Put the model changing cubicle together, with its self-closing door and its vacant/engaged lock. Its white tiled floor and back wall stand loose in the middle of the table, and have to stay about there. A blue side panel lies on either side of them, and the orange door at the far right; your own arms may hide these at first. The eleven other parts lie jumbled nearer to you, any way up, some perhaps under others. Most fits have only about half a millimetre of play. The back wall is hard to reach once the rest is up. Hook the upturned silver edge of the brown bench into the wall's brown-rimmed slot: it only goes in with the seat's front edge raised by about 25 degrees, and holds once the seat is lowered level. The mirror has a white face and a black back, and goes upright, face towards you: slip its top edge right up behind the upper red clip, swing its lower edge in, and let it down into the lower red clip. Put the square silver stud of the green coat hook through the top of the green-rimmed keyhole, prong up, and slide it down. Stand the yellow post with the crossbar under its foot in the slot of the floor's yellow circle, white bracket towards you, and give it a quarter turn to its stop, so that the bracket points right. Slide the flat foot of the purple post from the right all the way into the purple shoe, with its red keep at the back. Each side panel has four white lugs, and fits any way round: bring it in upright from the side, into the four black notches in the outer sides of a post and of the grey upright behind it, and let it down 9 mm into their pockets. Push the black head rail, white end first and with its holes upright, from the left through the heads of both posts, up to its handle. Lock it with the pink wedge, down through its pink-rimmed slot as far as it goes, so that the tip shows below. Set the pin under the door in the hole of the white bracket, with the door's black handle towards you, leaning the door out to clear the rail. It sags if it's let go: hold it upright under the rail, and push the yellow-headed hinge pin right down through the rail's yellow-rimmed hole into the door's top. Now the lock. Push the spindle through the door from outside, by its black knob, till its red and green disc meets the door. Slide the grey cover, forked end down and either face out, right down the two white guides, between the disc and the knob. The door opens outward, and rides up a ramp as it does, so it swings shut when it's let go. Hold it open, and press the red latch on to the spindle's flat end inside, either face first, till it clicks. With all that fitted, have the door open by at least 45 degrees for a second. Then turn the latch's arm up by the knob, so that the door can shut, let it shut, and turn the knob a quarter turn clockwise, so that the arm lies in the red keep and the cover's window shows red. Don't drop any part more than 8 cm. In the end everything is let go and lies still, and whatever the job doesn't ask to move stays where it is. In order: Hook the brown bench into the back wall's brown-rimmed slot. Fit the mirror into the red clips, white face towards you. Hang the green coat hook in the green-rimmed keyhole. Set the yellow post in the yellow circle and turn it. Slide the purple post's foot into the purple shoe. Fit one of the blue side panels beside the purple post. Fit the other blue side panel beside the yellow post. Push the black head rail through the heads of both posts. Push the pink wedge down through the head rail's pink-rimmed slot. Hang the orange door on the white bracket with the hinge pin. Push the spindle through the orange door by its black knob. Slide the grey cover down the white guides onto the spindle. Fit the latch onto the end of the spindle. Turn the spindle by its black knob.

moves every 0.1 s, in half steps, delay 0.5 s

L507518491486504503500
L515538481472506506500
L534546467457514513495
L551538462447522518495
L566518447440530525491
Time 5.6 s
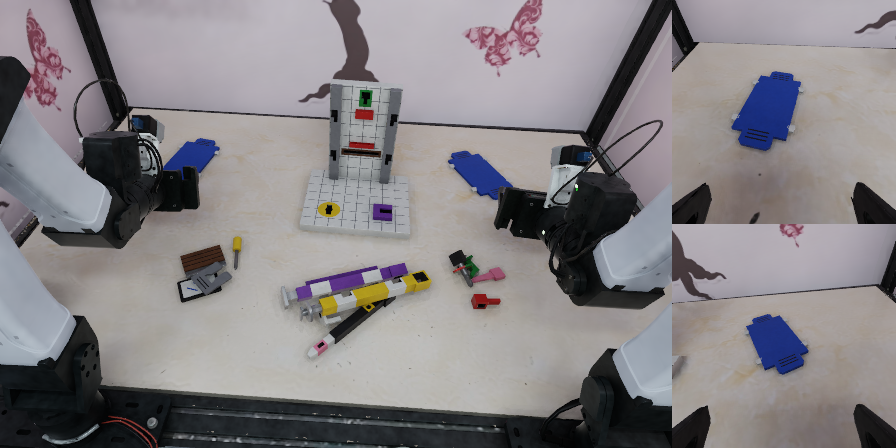C544 R586617391511528595599508486094 L432617400503544590600501496094

L569514426432536531494
L564514391425542538491
L554514365419544542494
L540506338416548549492
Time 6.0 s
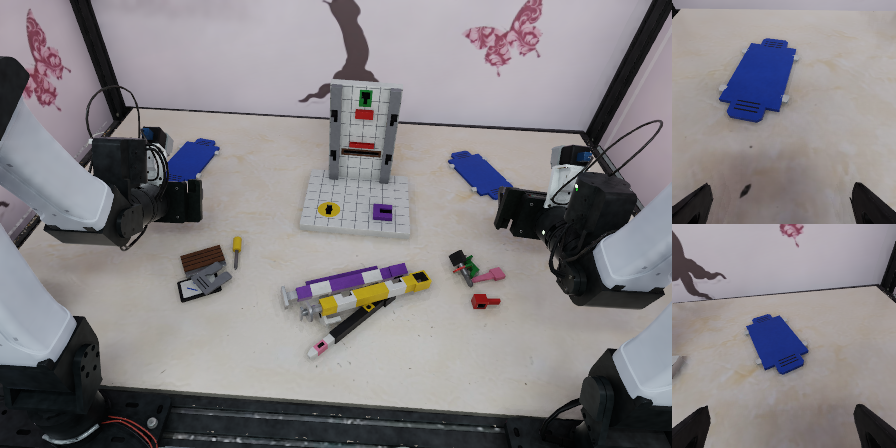C544 R586617391511528595599508486094 L435623397505557582600503491091

L526496323416552553495
L513486330426550550495
L502480341435548547500
L497480384455536536500
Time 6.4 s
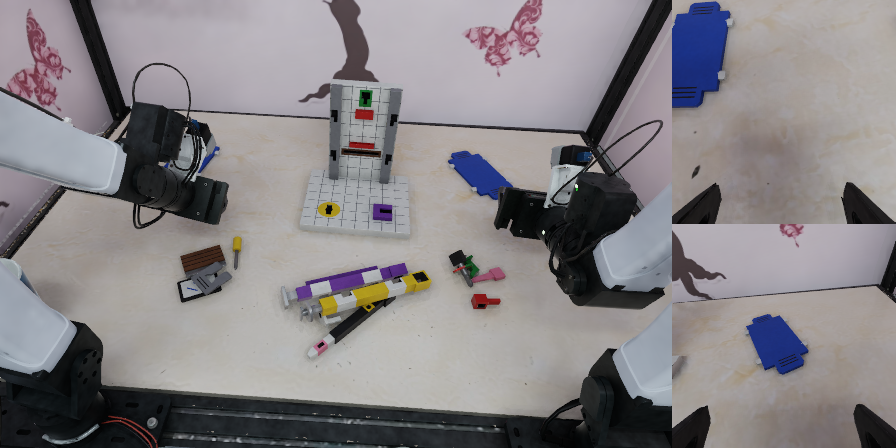C544 R586617391511528595599508486094 L449622390512578562595510469080

L498480422470526524500
L491484457483514515500
L486488475491506511500
L487490485493502509500
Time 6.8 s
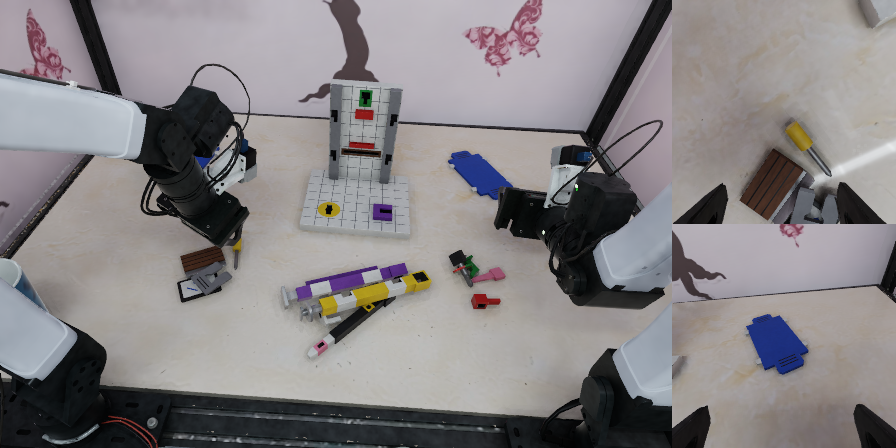C544 R586617391511528595599508486094 L459620370506595529580513441072

L489490489495502508500
L489488493496502506500
L491490493496502506500
L492492495
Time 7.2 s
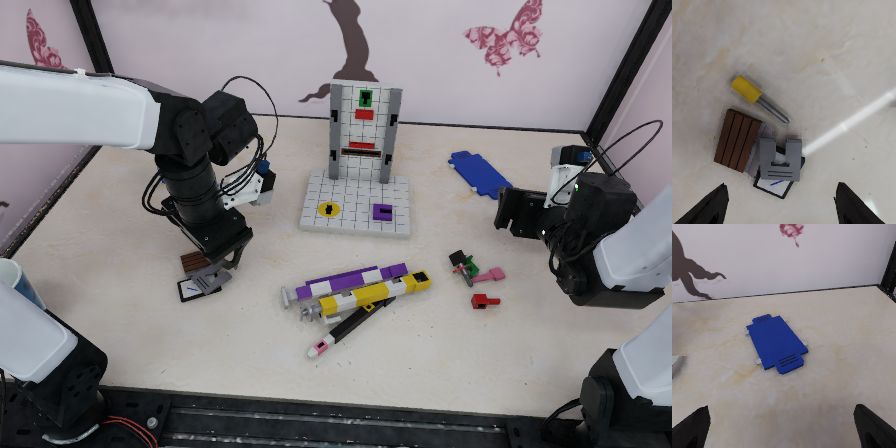C544 R586617391511528595599508486094 L461619359500599515569511429072

L494496494
L496498496
hold
hold
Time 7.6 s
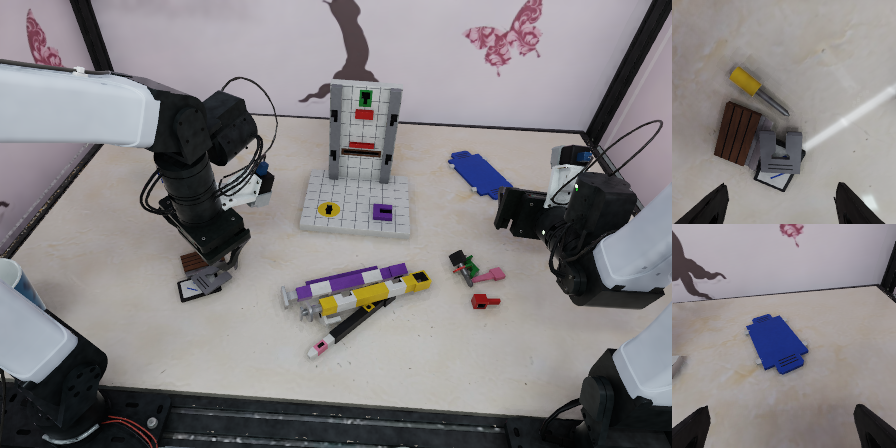C544 R586617391511528595599508486094 L461618358498599514569511428072

hold
L502498504
hold
hold
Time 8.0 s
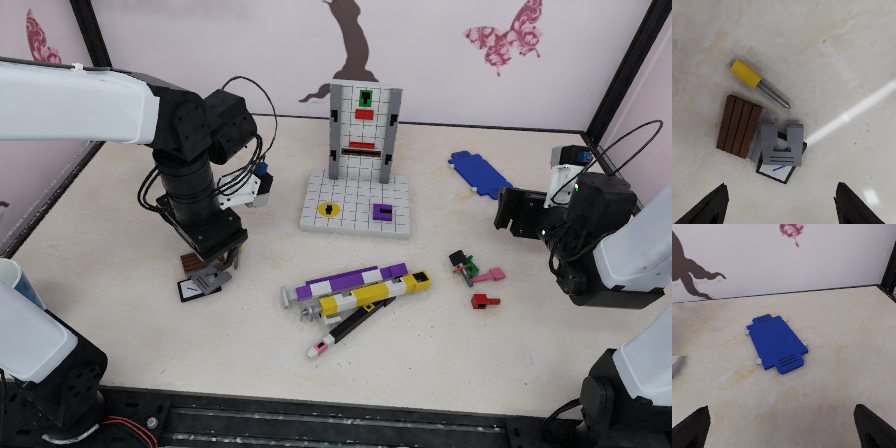C544 R586617391511528595599508486094 L460617358496599512568512427072

hold
hold
hold
L504510506500502494490
L507518512497504490490
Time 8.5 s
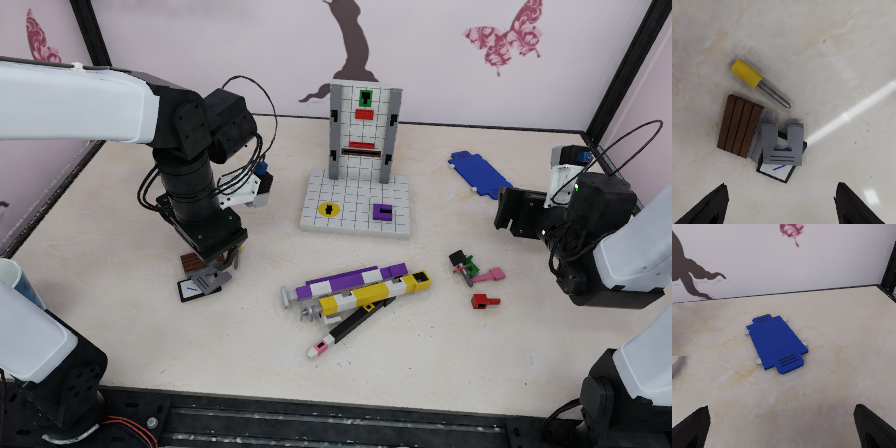C544 R586617391511528595599508486094 L460617358496599512568512427072

L507534515497504488487
L501550518493502490492
L501564510493500492500
L500568504494500496500
L502562500
L502556500
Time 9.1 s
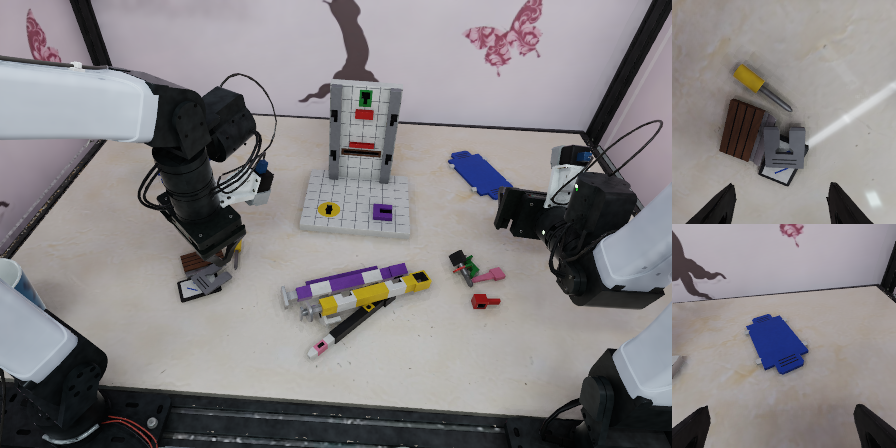C544 R586617391511528595599508486094 L460617359498599513567511427060

L500544496496500498500
L497536490494498498500
L497526490494498498500
L495522488494498498500
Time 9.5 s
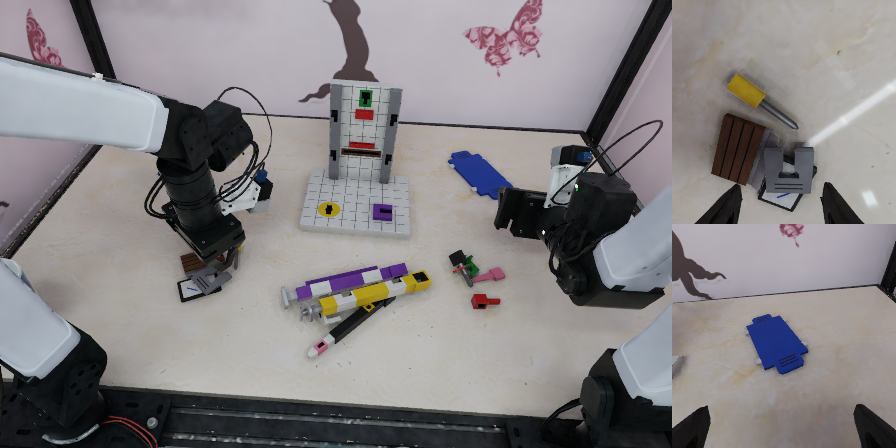C544 R586617391511528595599508486094 L459625361499599511567509427055

L495520488494498498500
L495520486494498498500
L495520486494498498500
L495520486494498498500
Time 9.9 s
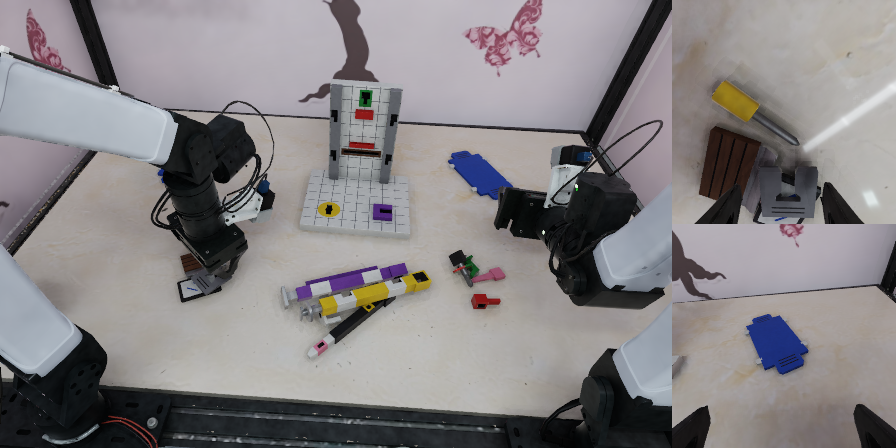C544 R586617391511528595599508486094 L460629362499599511567509426055

L497516488494498500500
L500508494
hold
hold
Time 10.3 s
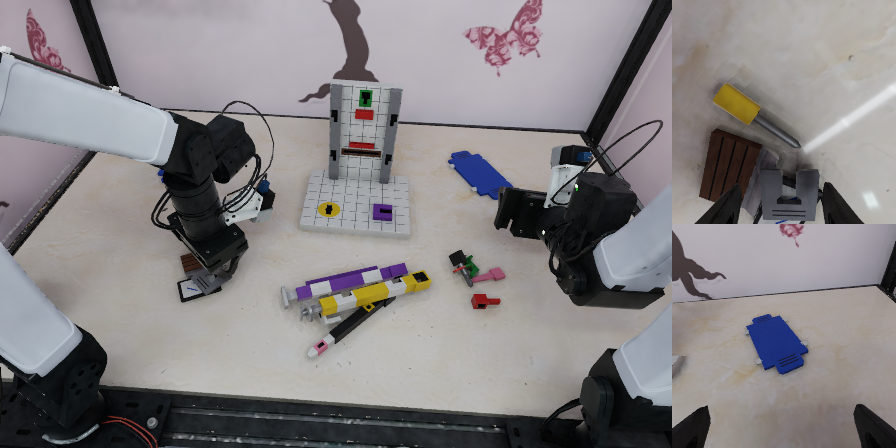C544 R586617391511528595599508486094 L460630362500599511567509427055

hold
hold
L500500498500500500460
L500500500500500500460
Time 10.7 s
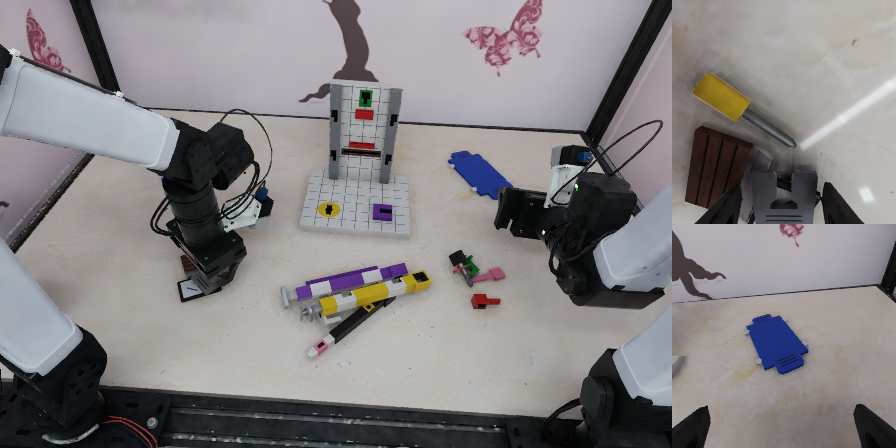C544 R586617391511528595599508486094 L459632360499600509568507427055

L500500498500500500463
L500500498500500500484
hold
hold
hold
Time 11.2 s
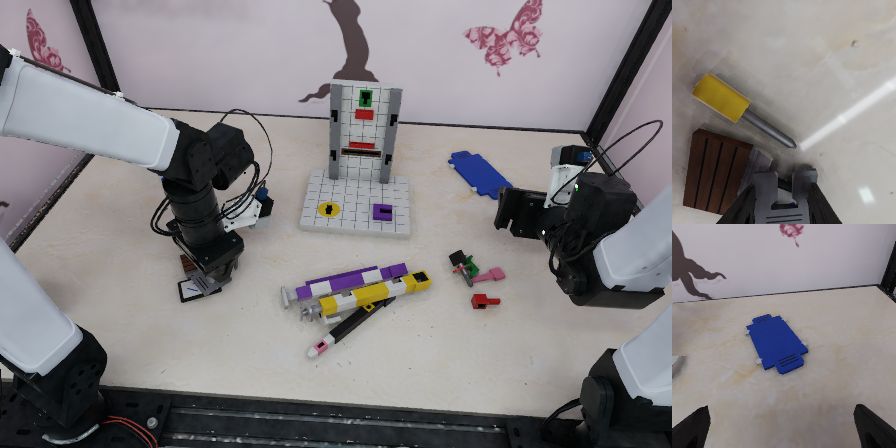C544 R586617391511528595599508486094 L459632360499600509568507427026

hold
hold
hold
hold
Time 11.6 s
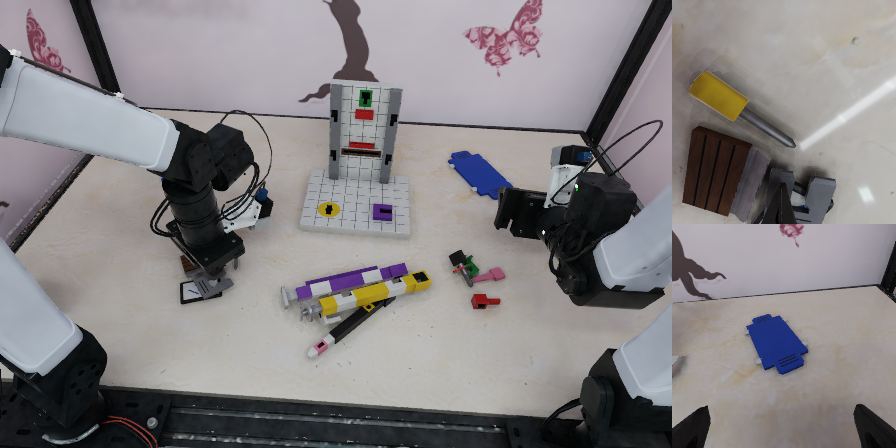C544 R586617391511528595599508486094 L459632360499600508568507427000

hold
L500498502500500500540
L500498502500500500540
L500498502500500500540
L500498500500500500516
L500498500500500500509
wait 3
L497488492496500500500
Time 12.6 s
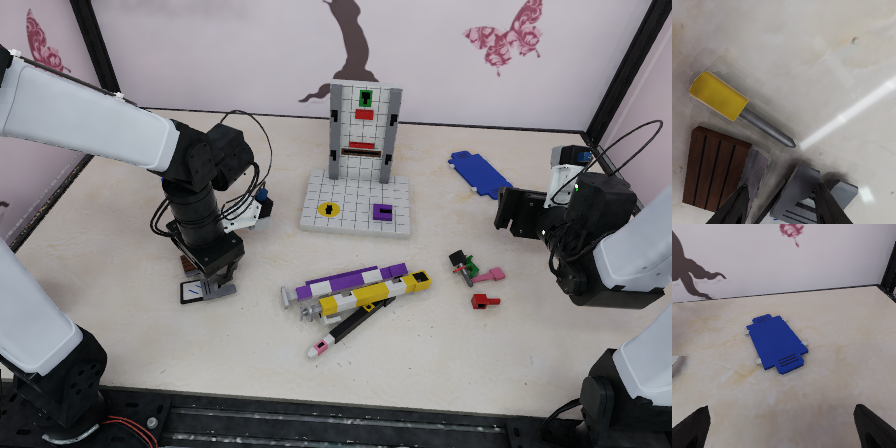C544 R586617391511528595599508486094 L459632360499600508568507427049

L493478485494500502500
L493454483494500502500
L495432486
L502422500502500498500
L506424506506500498500
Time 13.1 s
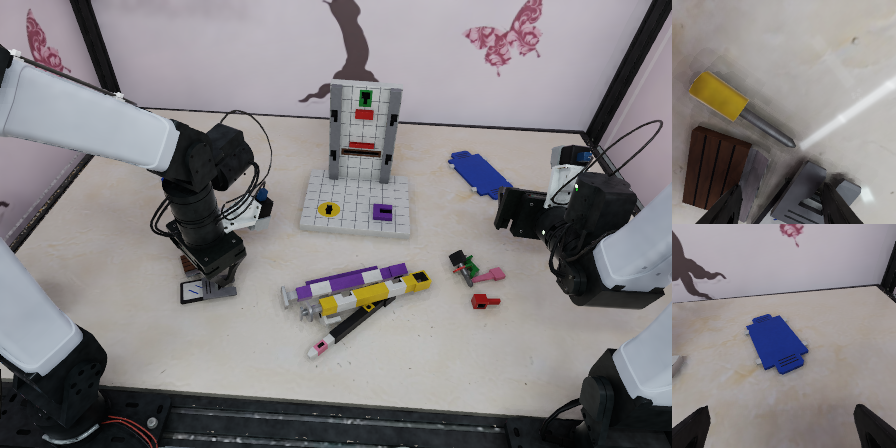C544 R586617391511528595599508486094 L459632360499600508568506427054

L504452504
L500476498
L498492496
L498494498
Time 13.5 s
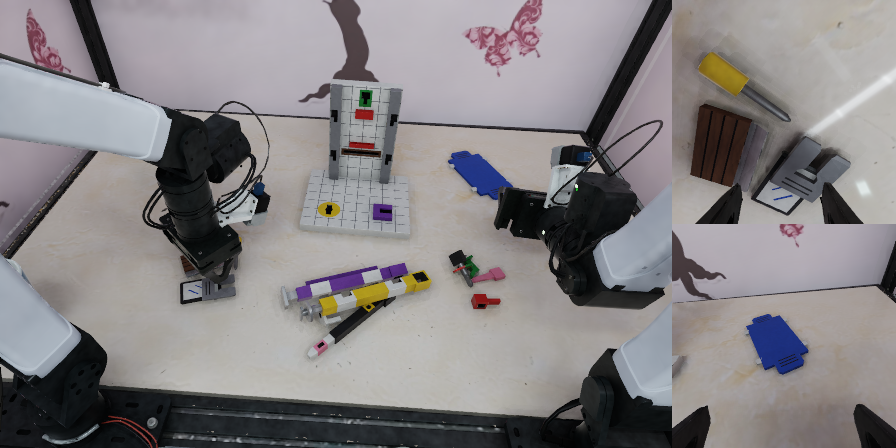C544 R586617391511528595599508486094 L458626358499600507568506426054

L500494502
L500494504
L502494504
L502494506
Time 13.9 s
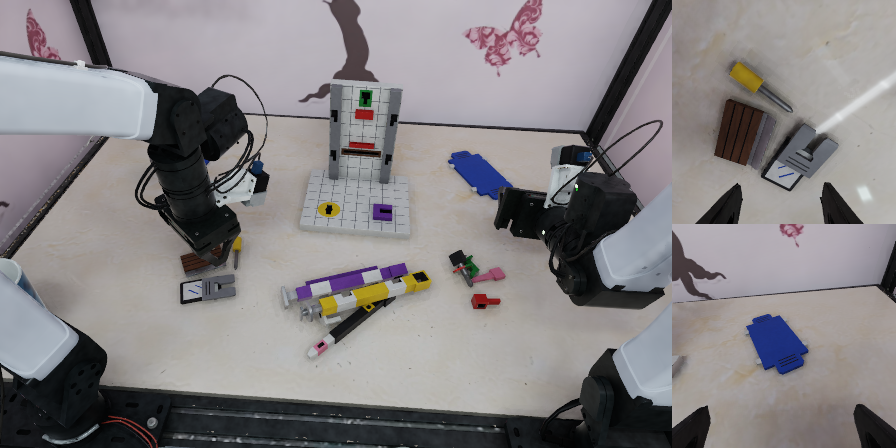C544 R586617391511528595599508486094 L459619359500600508568506427054

L500494504
L500496504
hold
hold
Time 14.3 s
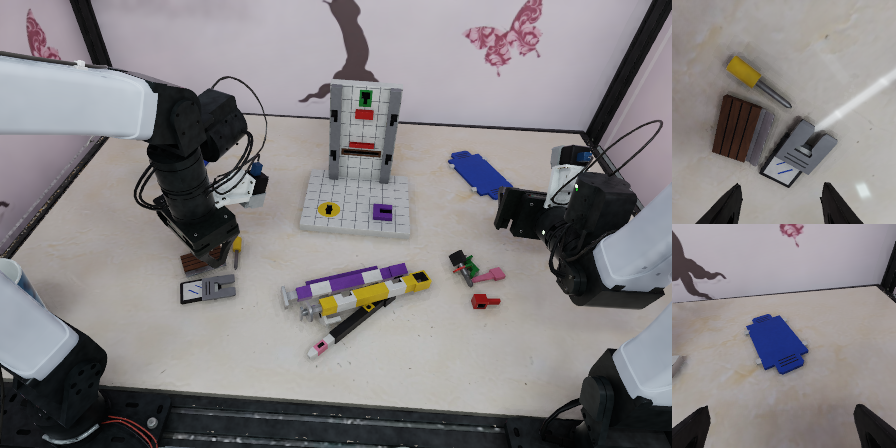C544 R586617391511528595599508486094 L458619358499600507568506427054

L504504496498518502500
L507508491494536506500
L517514485491562511506
L521522482487578515506
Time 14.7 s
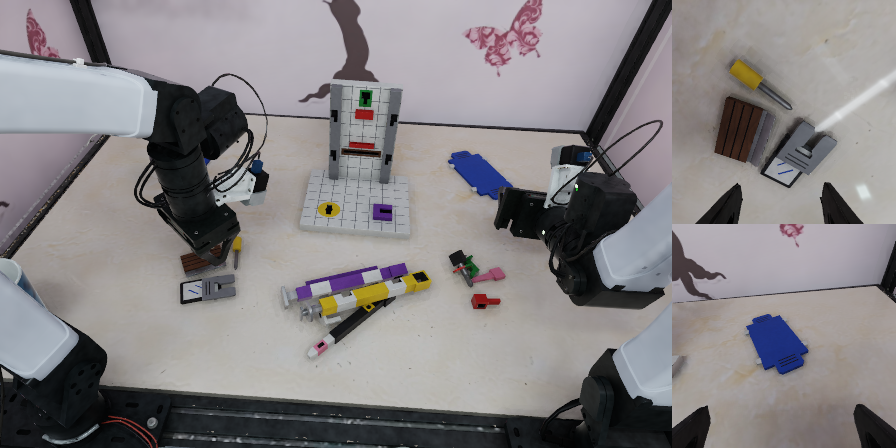C544 R586617391511528595599508486094 L459618359500600508568506427054

L525530482487582515506
L525536484487578515500
L519544492491556511500
L514554501496538506500
L504560504498520504500
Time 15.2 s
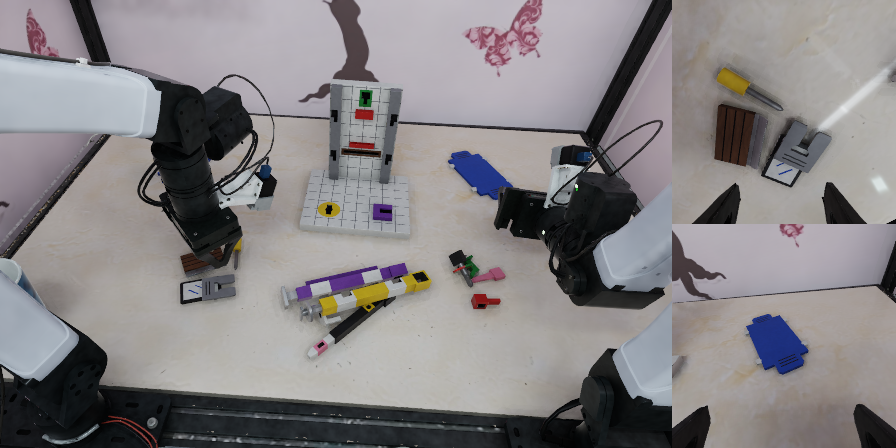C544 R586617391511528595599508486094 L461618358499600507555506417058

L496566498498512504500
L489560491494506506500
L487548487492506507500
L489534489494506504500
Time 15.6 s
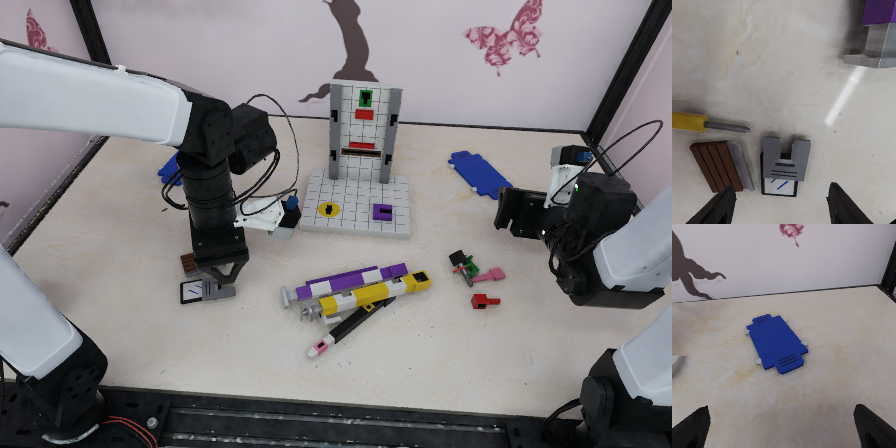C544 R586617391511528595599508486094 L465623355495600502525503403062

L489526489494504504500
L489524489494504504500
L489524487494504504500
L489524487494504504500
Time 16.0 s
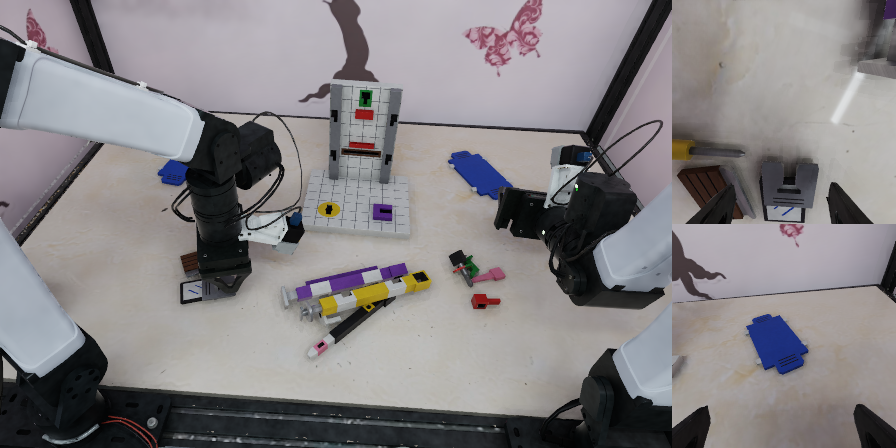C544 R586617391511528595599508486094 L465629355494600503521504402062

L489524487492504505500
L491520489494504504500
L496510494
L498504496
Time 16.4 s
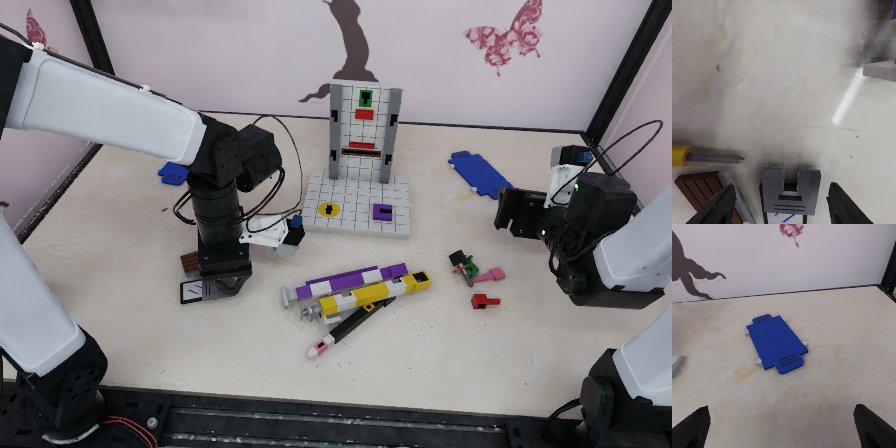C544 R586617391511528595599508486094 L465630356494600503520504402062

hold
hold
hold
hold
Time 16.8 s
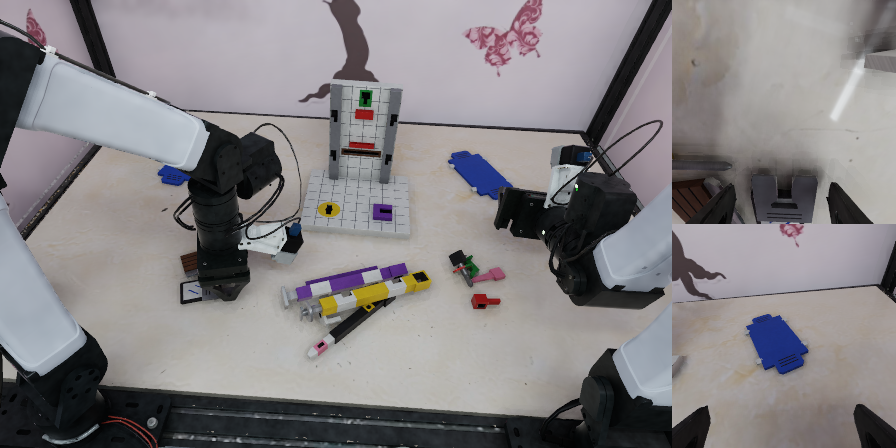C544 R586617391511528595599508486094 L464632354493600501519502402062

L500498500500500500460
L500498500500500500460
L500498500500500500460
L500498500500500500460
L500498500500500500460
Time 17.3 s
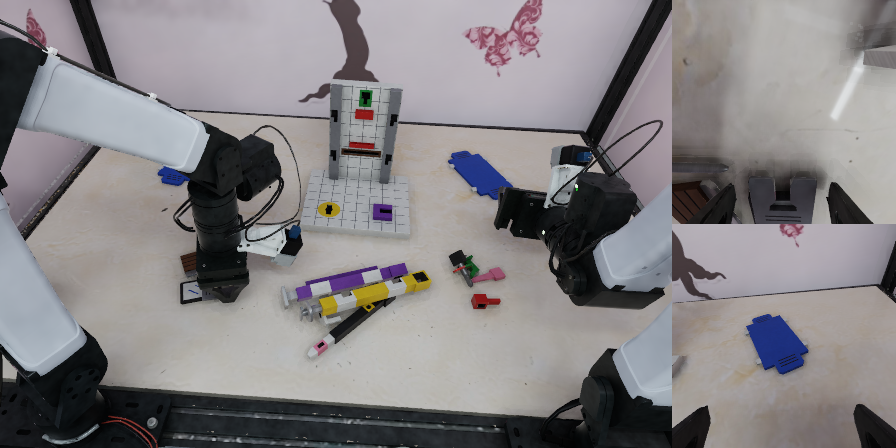C544 R586617391511528595599508486094 L464633354492600501518502402062

L500500500500500500460
hold
hold
hold
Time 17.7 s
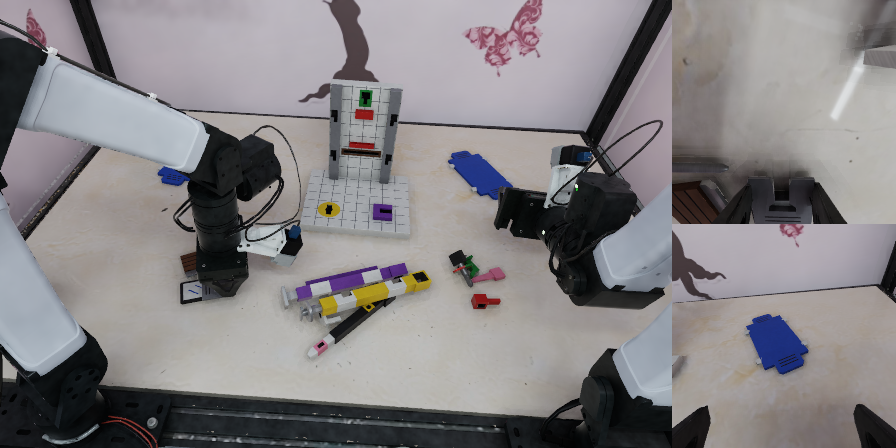C544 R586617391511528595599508486094 L464633354492600501518502402041

hold
L498492494496500502490
L493486490494500502490
L493466490
L498446494
L506436506504500498490
L511436515508500495490
L507456510
L502474504
L502484500
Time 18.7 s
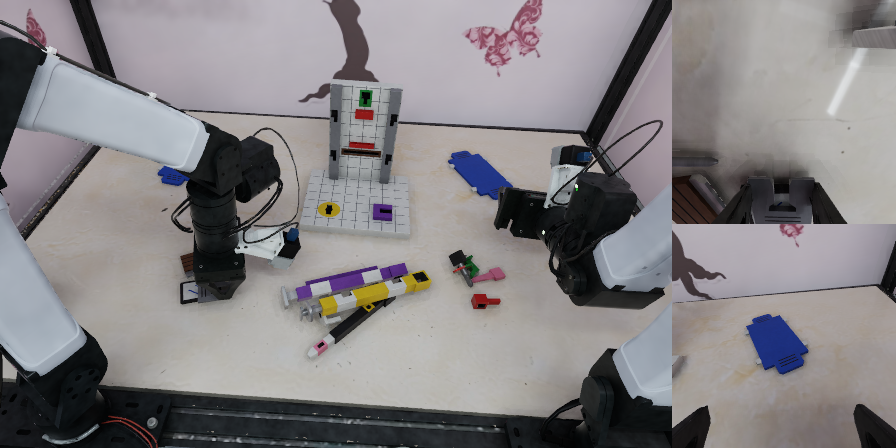C544 R586617391511528595599508486094 L463632352490600498518500402041

L502486504
L504486506
L505486508
L505488508
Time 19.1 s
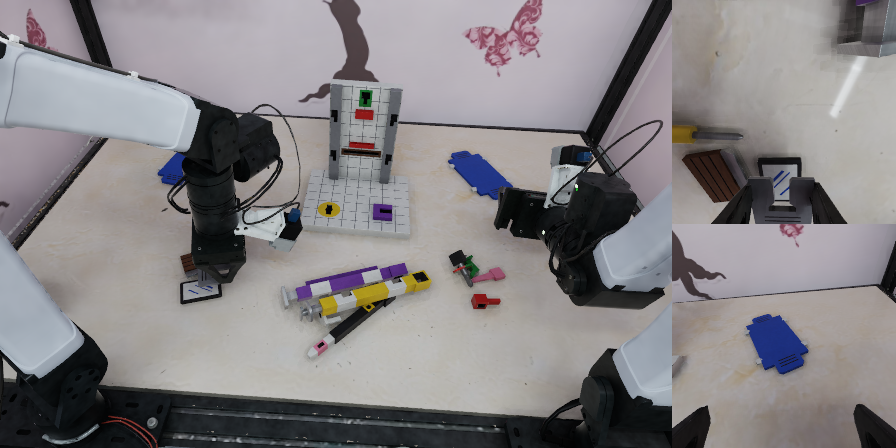C544 R586617391511528595599508486094 L464625354492600501517502402041

L502492506
L502496502
hold
hold
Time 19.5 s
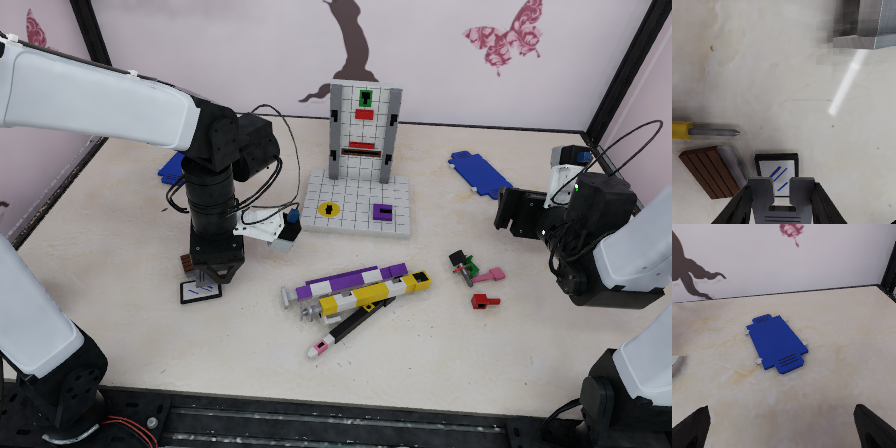C544 R586617391511528595599508486094 L464624353491600500517501402041

hold
L519498515498528500490
L540498527498556500490
L578502550498590502490
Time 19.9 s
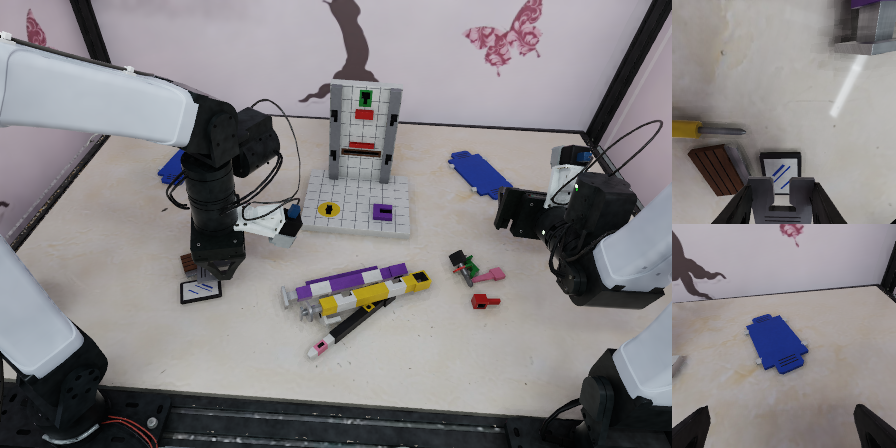C544 R586617391511528595599508486094 L464623354492600501517502402041

L605516562496612504490
L603532556498600504490
L586544546500580502490
L546556523500546500490
L521562512498522500490
L508558503498508500490
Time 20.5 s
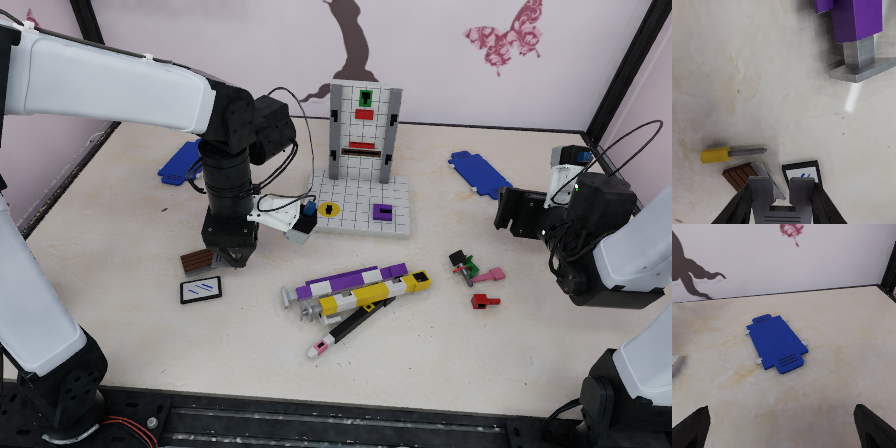C544 R586617391511528595599508486094 L472621359493600504491503400041

L500558494496504502490
L493552488494504504490
L491546489492502505490
L493538488494502504490
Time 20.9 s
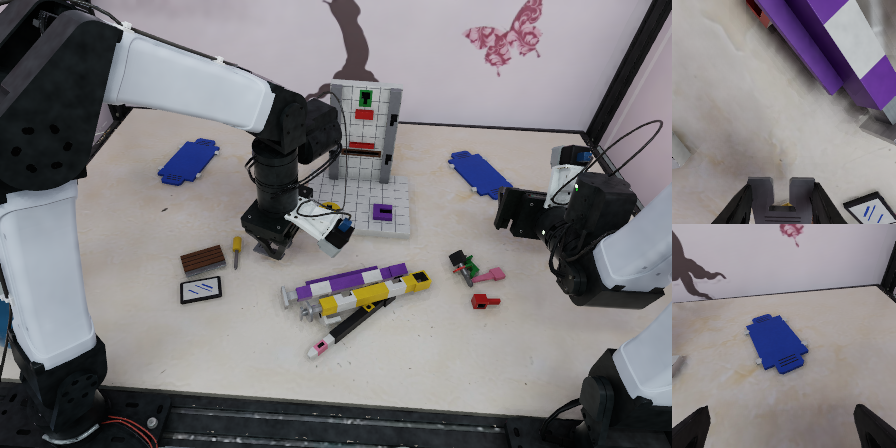C544 R586617391511528595599508486094 L484625366495600506456503410041

L493534488494502504490
L493532488494502504490
L491530489494502504490
L491530489492502505490
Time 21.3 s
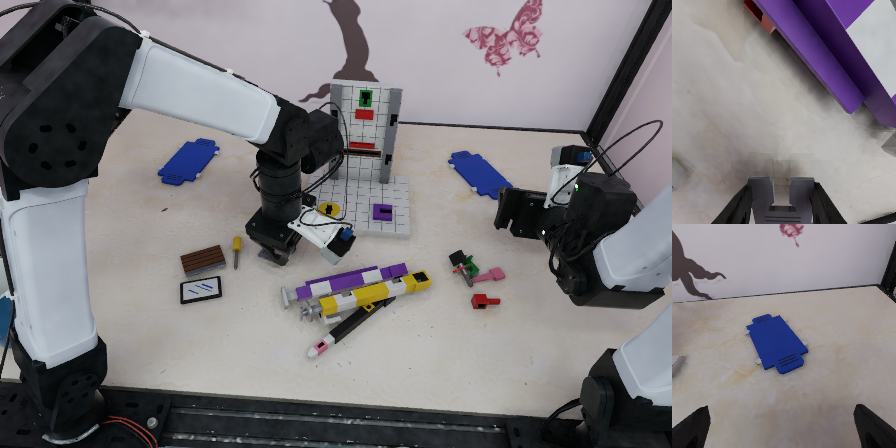C544 R586617391511528595599508486094 L485630366495600507455504411041

L491530489492502505490
L491526489494502504490
L495514492
L500504498
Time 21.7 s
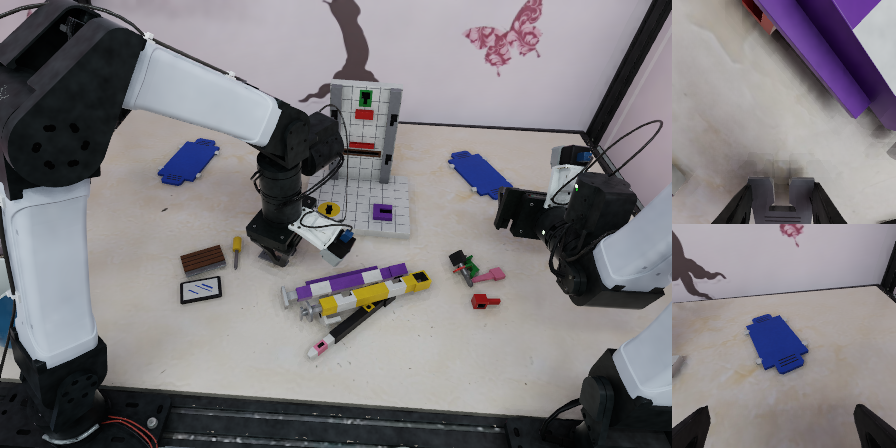C544 R586617391511528595599508486094 L485630367495600507455504411041

hold
L502500502500500498514
L502500500500500498514
L502500500500500498513
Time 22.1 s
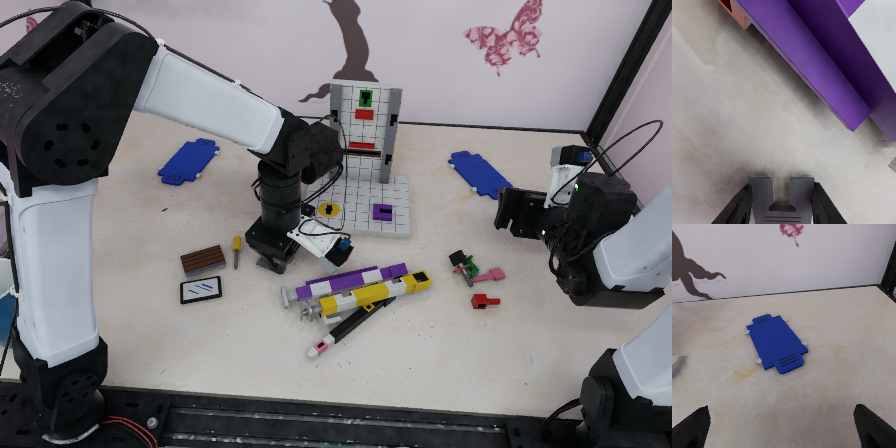C544 R586617391511528595599508486094 L484634365493600504454501411041

hold
hold
hold
L497490492496500502500
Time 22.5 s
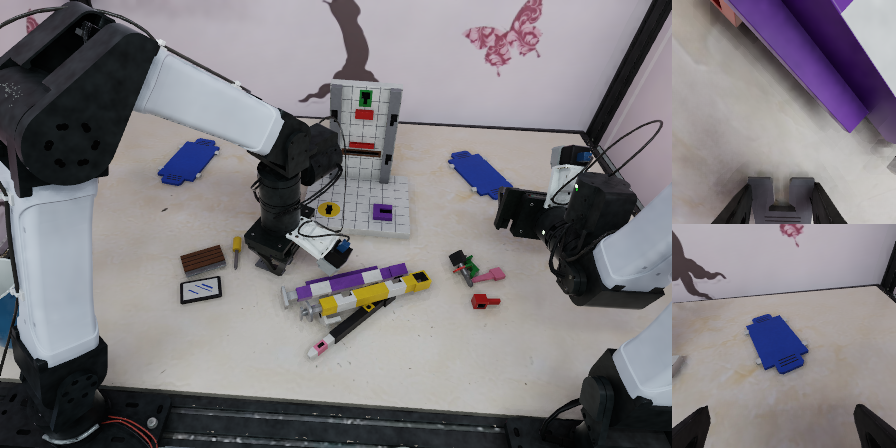C544 R586617391511528595599508486094 L484634365493600505454501411047

L493482488496500504500
L493464488496500504500
L493446490
L504428502
L515416511508498495500
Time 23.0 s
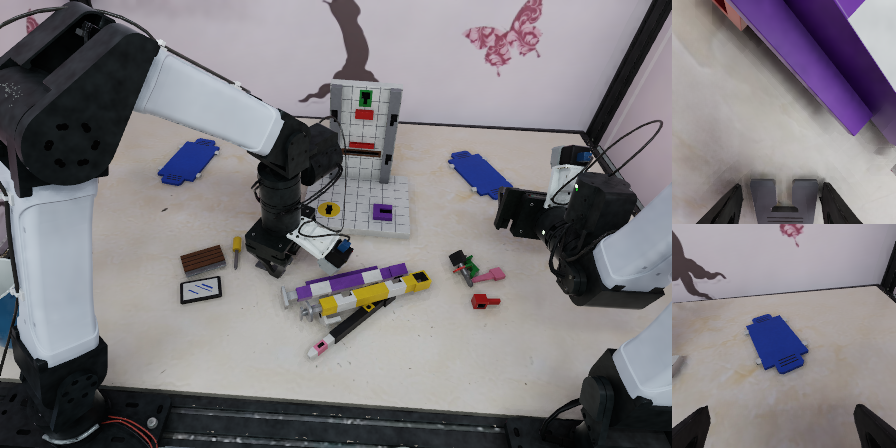C544 R586617391511528595599508486094 L484634365494600505453501411054

L513430511508498493500
L506452504506498496500
L500468500
L500474502
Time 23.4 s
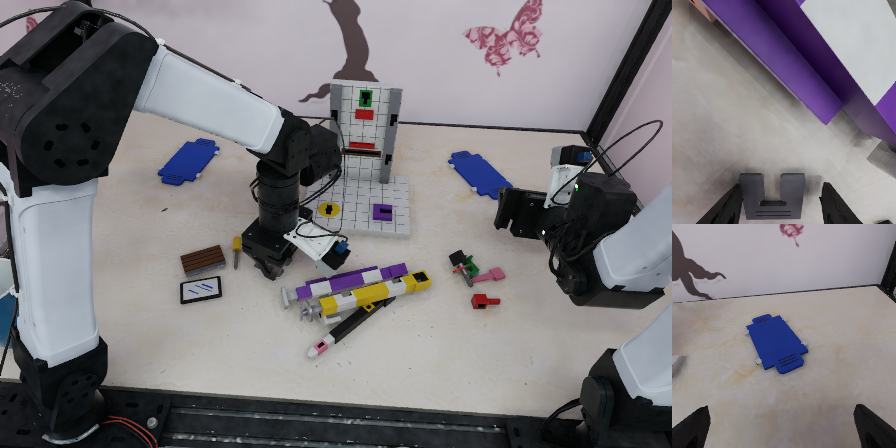C544 R586617391511528595599508486094 L482633363491600501454497412054

L502474504
L504474506
L504476506506498498500
L504482506
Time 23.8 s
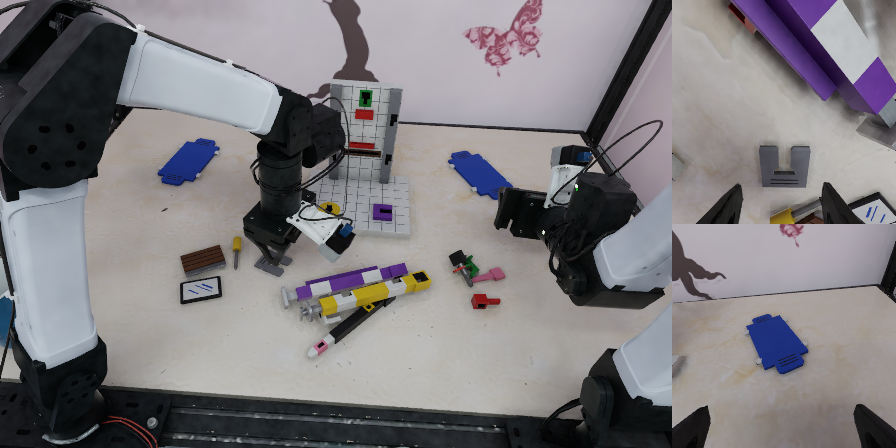C544 R586617391511528595599508486094 L484626365492600503453499412054

L502490504
hold
hold
hold
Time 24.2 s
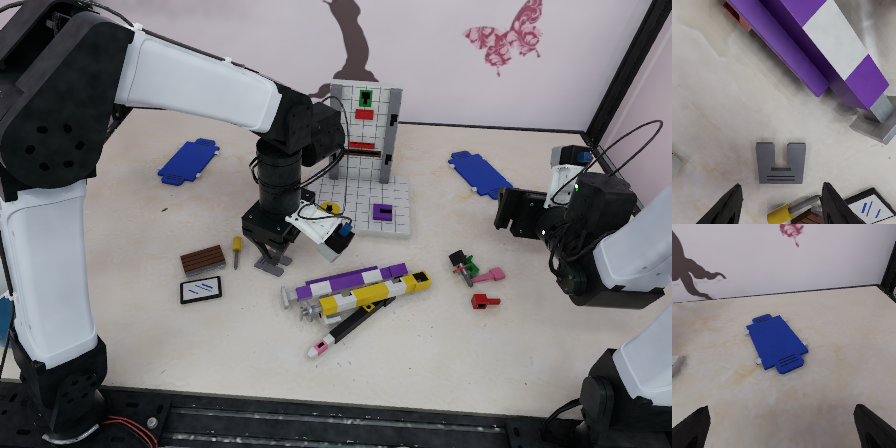C544 R586617391511528595599508486094 L484625364492600503453499412054

hold
hold
hold
hold
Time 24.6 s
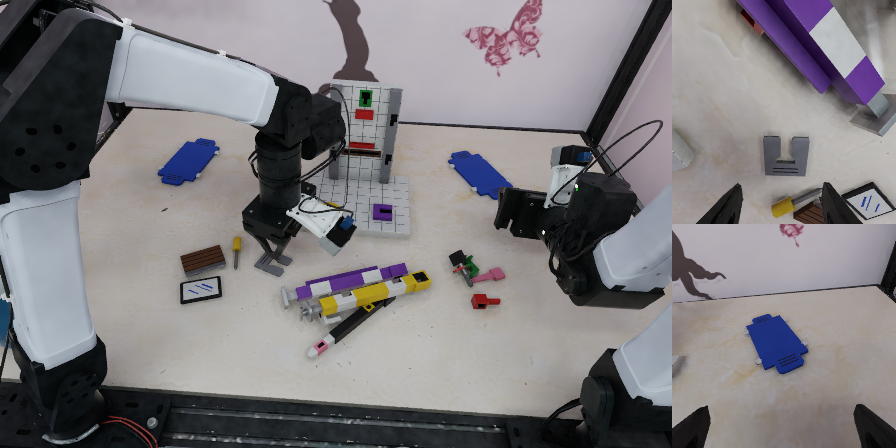C544 R586617391511528595599508486094 L484623365493600504454501411054

hold
L496502502502482498500
L490500505506464498500
L478496506510432495508
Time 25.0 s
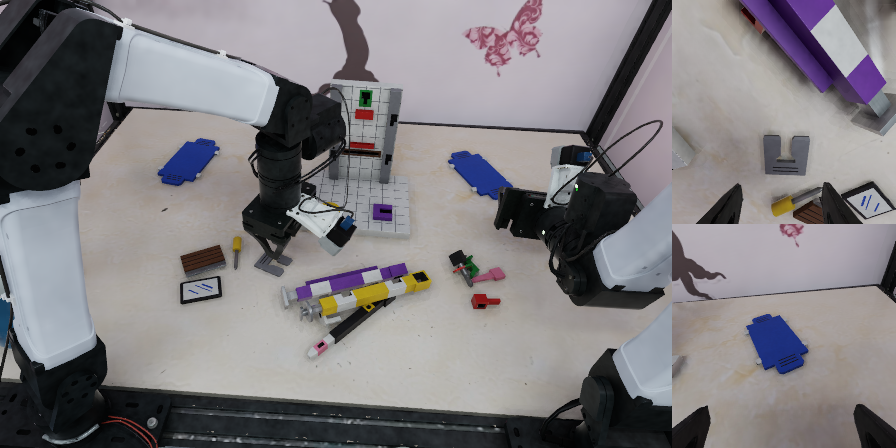C544 R586617391511528595599508486094 L484623365493600505454501411054

L466494505516408495508
L452490502519382490512
L440490503523366488508
L436492505525358484511
L438494505525354484508
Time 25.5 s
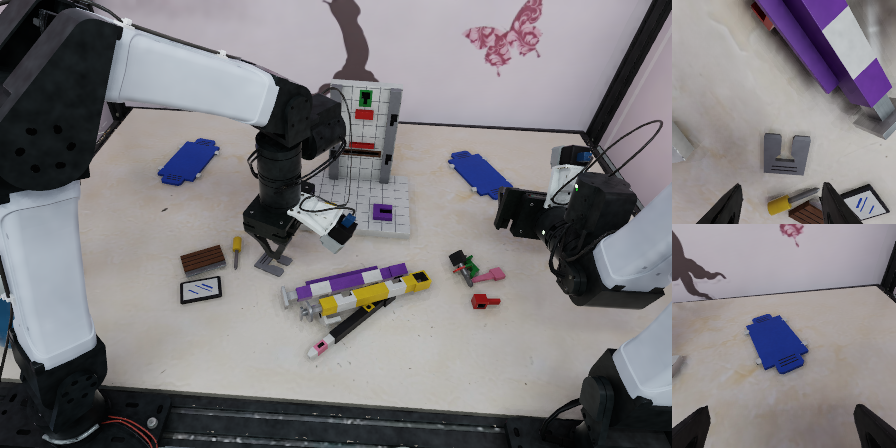C544 R586617391511528595599508486094 L484623365492600505462502407055

L440496505527354480512
L440498503528354478508
L438500501530354476510
L438498501532354473507
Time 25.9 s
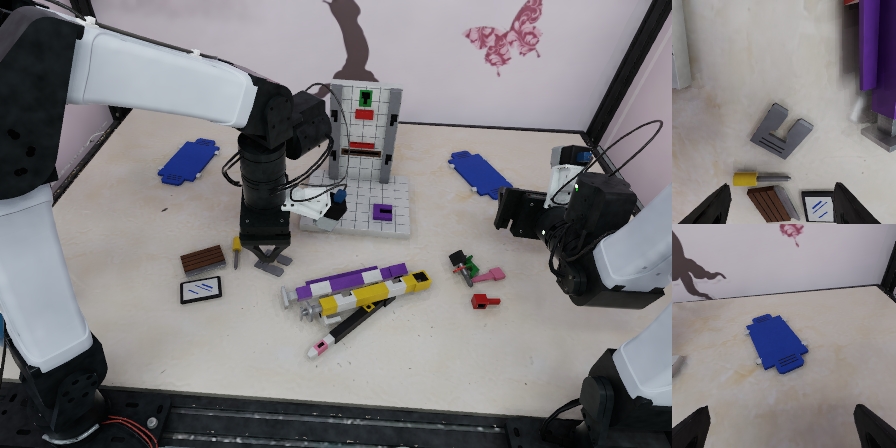C544 R586617391511528595599508486094 L478621365492599509514510402070

L438500501532358471507
L438502501534360471500
L444506498530376474500
L450506498528392478500
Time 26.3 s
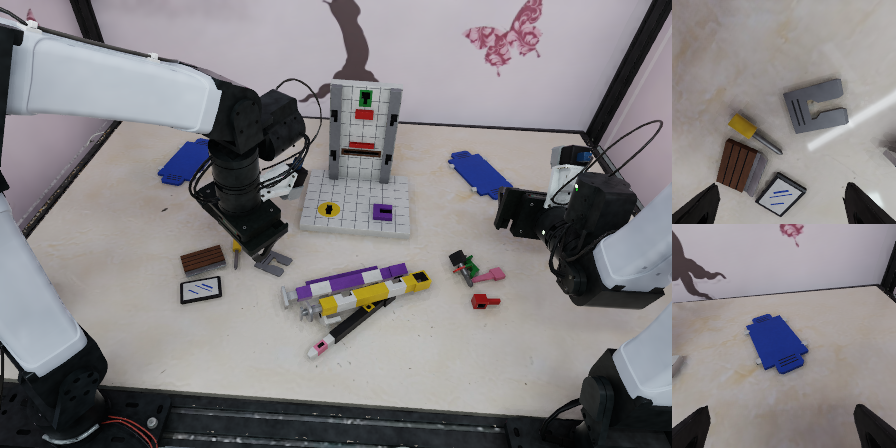C544 R586617391511528595599508486094 L469619365491598515574517435084

L460508499521422484500
L466508499515448491500
L476508502510470497500
L482510501506482500500
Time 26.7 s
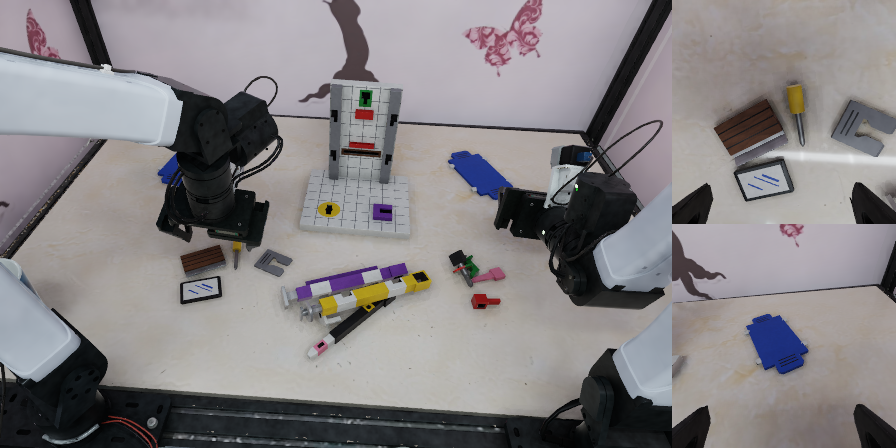C544 R586617391511528595599508486094 L460618364491597523599510498092

L486510503504490502500
L486510503502494504500
L486510501502496504500
L484510501
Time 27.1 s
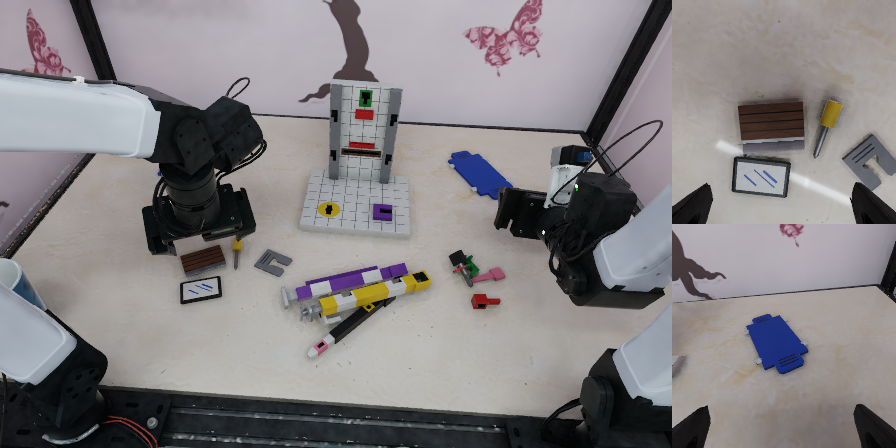C544 R586617391511528595599508486094 L455617363490596528594500534092

L486508501
L492504503
hold
hold
